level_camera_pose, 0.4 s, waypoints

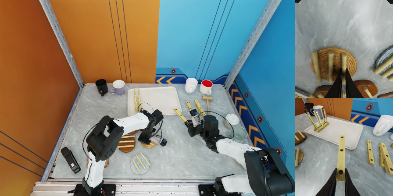R 241 785 475, -42 52 74, 87 0 49, 18. L 2 853 388, 1 100 -2, -43 -1 -90, 8. Camera 874, 0 76 65, 100 0 0
R560696369458552574587500549018 L500713347501600498457499410008

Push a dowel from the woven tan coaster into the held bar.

R560696369458552574587500549000 L505700355535594495475504403000
